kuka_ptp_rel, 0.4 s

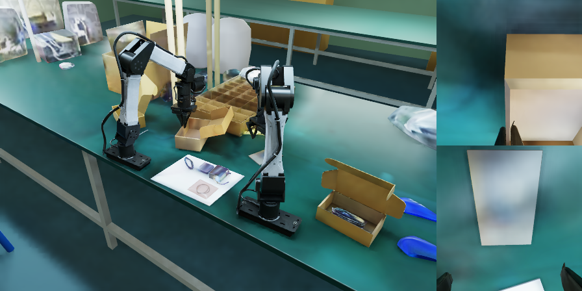R joints 30 108 81 -66 -1 55, 291 -139 86, -5 0 -100, -43 -90 2, 91. L joints -14 103 68 -63 6 -31, 266 224 59, -16 -5 -99, 30 -95 1, 3. Camera -732 -579 785, 71 44 -55, 53 -85 0

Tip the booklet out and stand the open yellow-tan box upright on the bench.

R: PTP_REL {A1 -0.05, A2 0.02, A3 0.02, A4 0.11, A5 -0.05, A6 0.02}
R: GRIP(91.6)
L: GRIP(0.5)
